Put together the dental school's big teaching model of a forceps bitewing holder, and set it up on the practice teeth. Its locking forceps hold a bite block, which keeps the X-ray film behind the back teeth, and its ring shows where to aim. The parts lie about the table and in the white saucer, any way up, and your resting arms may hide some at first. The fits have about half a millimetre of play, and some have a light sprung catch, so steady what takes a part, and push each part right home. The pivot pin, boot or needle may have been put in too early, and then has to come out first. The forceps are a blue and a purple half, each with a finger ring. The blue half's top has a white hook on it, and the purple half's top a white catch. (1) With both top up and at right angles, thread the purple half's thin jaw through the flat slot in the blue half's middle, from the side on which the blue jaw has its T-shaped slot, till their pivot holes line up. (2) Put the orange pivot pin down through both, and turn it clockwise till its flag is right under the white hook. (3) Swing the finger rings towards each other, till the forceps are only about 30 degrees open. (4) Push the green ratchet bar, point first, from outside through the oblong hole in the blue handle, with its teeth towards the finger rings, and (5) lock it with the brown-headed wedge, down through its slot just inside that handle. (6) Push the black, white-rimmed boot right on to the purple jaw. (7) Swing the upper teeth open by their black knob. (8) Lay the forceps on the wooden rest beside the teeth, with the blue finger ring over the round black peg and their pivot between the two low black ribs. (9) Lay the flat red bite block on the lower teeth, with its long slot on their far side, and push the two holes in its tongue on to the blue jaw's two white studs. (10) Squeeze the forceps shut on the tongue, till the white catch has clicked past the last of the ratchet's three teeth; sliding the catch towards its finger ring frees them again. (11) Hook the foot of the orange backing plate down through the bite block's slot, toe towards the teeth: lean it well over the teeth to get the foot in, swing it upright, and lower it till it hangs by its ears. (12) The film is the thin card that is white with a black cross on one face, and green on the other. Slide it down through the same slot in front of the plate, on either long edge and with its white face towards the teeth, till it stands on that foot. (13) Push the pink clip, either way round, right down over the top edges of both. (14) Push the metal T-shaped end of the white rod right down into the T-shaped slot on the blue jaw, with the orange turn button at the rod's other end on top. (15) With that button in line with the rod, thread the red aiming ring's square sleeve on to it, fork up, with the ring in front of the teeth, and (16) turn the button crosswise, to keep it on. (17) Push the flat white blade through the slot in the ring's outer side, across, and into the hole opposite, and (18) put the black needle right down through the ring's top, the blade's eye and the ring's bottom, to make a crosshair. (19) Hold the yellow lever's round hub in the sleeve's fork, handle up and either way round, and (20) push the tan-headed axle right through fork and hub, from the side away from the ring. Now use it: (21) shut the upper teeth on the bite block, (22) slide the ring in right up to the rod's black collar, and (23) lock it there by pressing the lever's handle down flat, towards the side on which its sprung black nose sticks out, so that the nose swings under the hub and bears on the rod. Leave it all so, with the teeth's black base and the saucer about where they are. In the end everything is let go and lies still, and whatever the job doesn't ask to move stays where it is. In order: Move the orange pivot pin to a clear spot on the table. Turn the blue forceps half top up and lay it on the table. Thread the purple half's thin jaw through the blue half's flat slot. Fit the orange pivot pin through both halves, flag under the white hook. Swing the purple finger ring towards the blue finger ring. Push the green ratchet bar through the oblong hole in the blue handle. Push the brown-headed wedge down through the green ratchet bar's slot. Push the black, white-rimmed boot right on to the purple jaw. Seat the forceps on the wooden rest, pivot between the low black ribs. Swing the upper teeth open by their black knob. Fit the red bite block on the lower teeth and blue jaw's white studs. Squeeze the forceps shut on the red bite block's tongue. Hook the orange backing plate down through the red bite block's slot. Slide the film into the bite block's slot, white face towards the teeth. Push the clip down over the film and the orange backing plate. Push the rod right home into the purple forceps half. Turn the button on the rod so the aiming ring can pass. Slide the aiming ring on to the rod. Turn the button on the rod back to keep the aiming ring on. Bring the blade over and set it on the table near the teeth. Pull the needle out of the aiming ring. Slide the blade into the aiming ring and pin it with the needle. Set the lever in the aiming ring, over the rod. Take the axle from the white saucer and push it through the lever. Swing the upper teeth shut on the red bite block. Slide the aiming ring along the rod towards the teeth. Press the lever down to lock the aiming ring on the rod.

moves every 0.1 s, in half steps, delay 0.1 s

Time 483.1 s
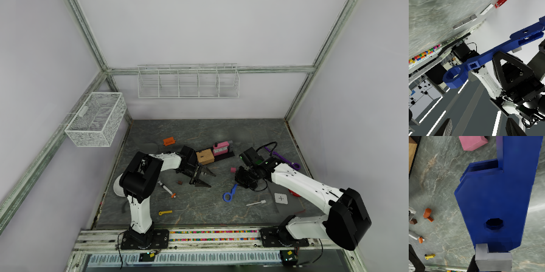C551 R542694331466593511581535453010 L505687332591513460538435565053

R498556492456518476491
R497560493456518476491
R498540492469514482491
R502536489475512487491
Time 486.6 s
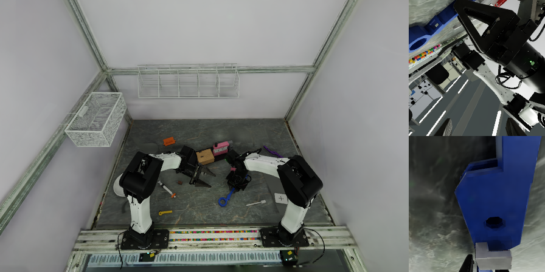C551 R540714331482597483578503438021 L505687332591513460538435565053

hold
R500492500
R503486499498498499500
R506480499
R506476502498498499500
R503468509502500501500
R500458519505500503500
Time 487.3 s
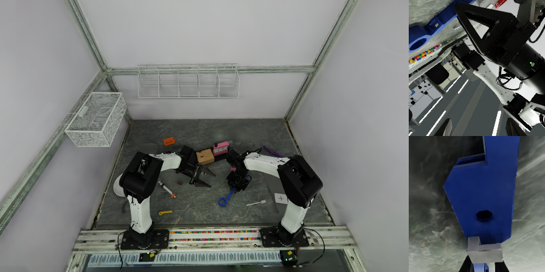C551 R541712330484597480578500437021 L505687332591513460538435565053

R498464518507498504500
R499470513507498504500
R500478507507498504500
R500480507507498504500
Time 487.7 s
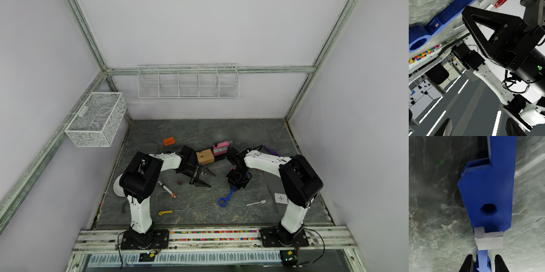C551 R541710331484597480578500437021 L505687332591513460538435565053

R499480509507498504500
R499482509507498504500
R500484507505498503500
R498490506
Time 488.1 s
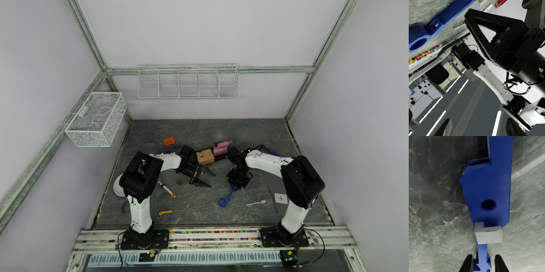C551 R541708332483597482578502437021 L505687332591513460538435565053

R500496504
hold
hold
hold
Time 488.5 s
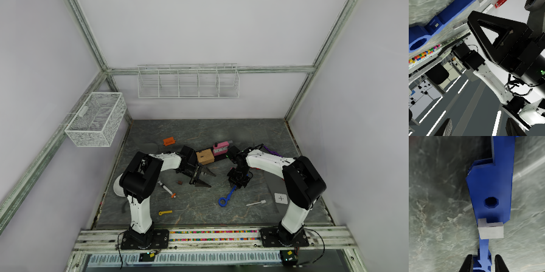C551 R541708332482597483578503438021 L505687332591513460538435565053

R519490507503486499512
R537480512503472499512
R552472515504460498507
R560468514504454498500
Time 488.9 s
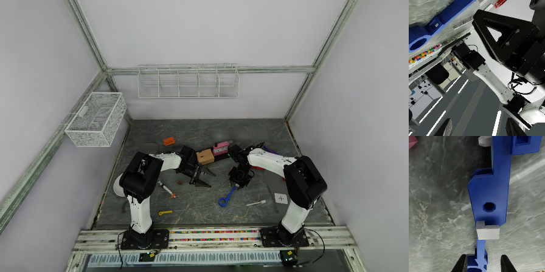C551 R545705335483597482583505444033 L505687332591513460538435565053

R565476525507452497500
R572484536508456498500
R567490540508460498500
R570494540508458498500
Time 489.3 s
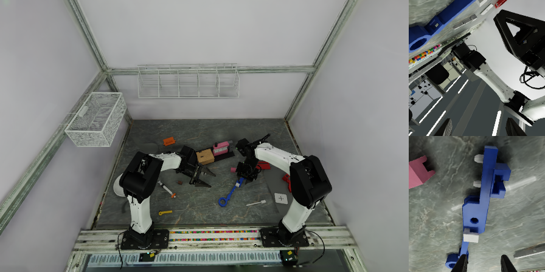C551 R555702341485598484592507460033 L505687332591513460538435565053

R571498538507454497500
R567504533505456496500
R570508535503454495500
R571512538503452495500
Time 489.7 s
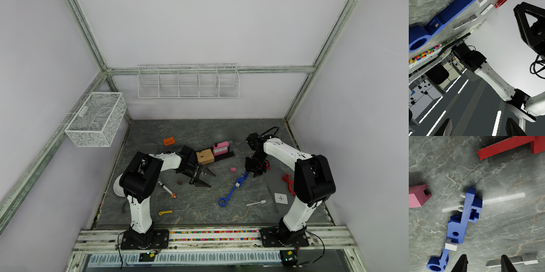C551 R565699347487598487597509476033 L505687332591513460538435565053

R566516535502456497500
R567516536502456497500
R569516537502454497500
R563516538502458497500
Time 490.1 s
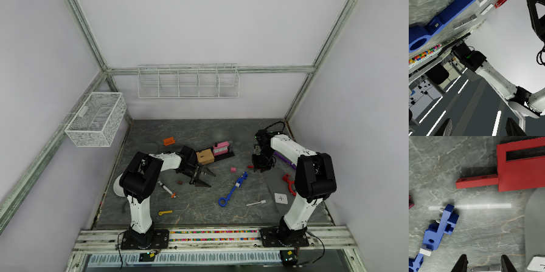C551 R577699355491599489600509497033 L505687332591513460538435565053

R568518539502456497500
R568520539502452497500
R562520537502456497500
R565522539501456498500
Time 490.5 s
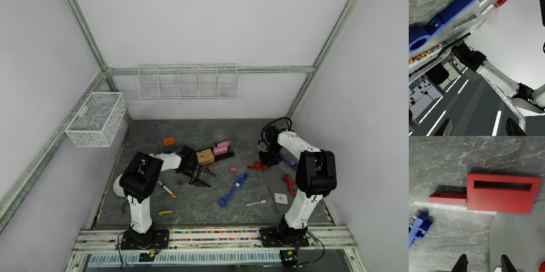C551 R589700362494599491599508515033 L505687332591513460538435565053

R567522543503456499500
R561522542503462499500
R564522541503462499500
R564524545506460499500
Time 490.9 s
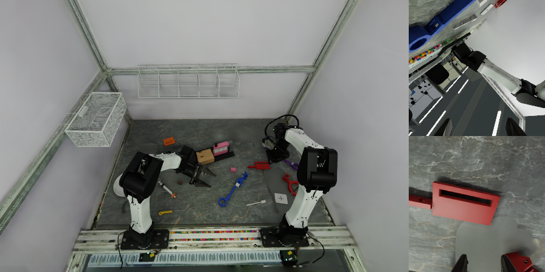C551 R599700367496600492595506530033 L505687332591513460538435565053

R558524542504464500500
R562526544504462500500
R560526543504462500500
R557526544504464500500
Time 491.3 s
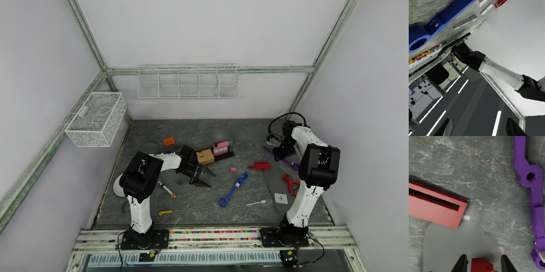C551 R611701375497600496588505547033 L505687332591513460538435565053

R538526529503474499500
R529526526500476500500
R524524522500478500500
R526524526500480500500
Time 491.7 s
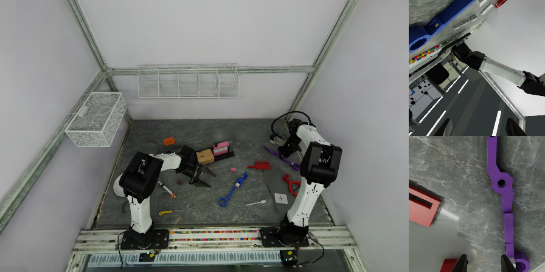C551 R617701380498600498582503557033 L505687332591513460538435565053

R527526517499484502500
R520526513499486502500
R510526506496490502500
R506526509496492502500
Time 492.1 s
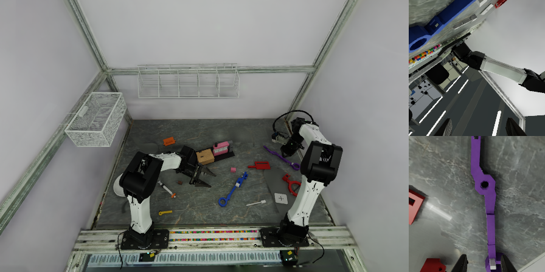C551 R621701382499600500578501562033 L505687332591513460538435565053

R507526512496494502500
R511526509496494502500
R513528509496494502500
R509528504496496502500
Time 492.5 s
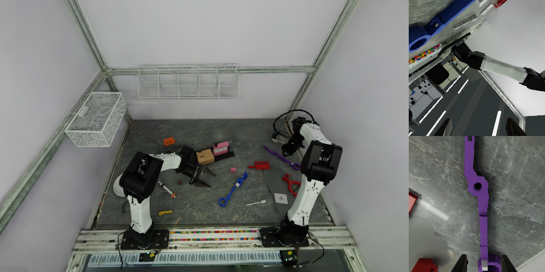C551 R623701384499600501576500565033 L505687332591513460538435565053

R503526502
R499526502
R496526502
R496526502
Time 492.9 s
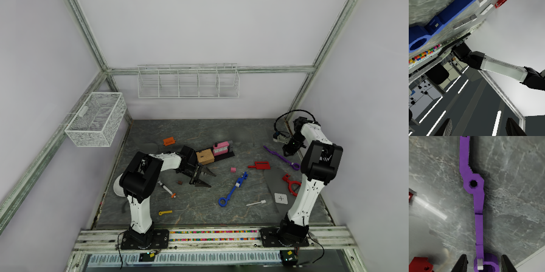C551 R624701384499600501576500565033 L505687332591513460538435565053

R497526501
R497522501
R496514502
R498504503
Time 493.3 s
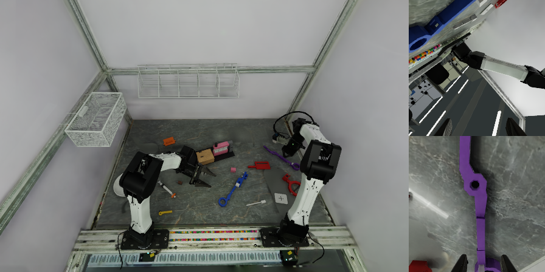C551 R624705384498600498576503565033 L505687332591513460538435565053

R498500503
R498500503
hold
hold
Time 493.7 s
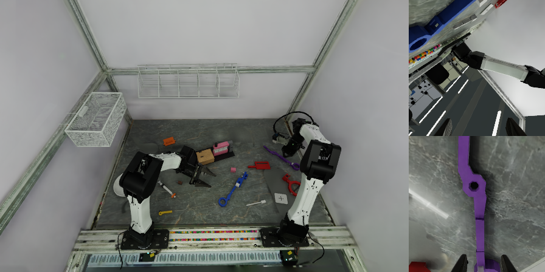C551 R624705384498600499576502565033 L505687332591513460538435565053

hold
R496518502
R495530504
R495540504
R496540500
R498536496
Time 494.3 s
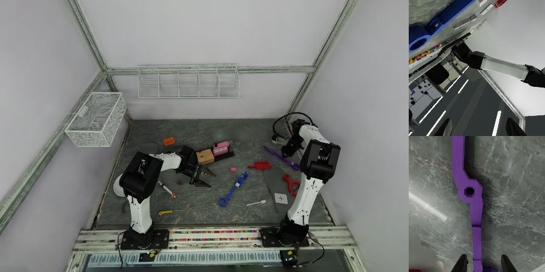C551 R624708385498600499576502565033 L505687332591513460538435565053

R496530495
R495528492
R495526492
R495526492496500502500
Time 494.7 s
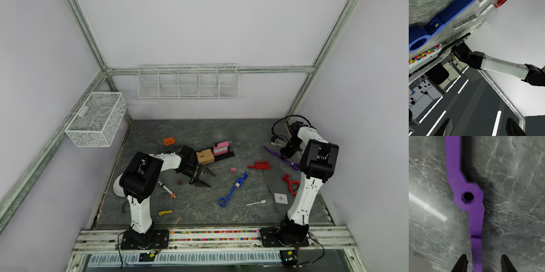C551 R624712385498600500576502565033 L505687332591513460538435565053

R495526492
R495522492
R497516491
R497512491
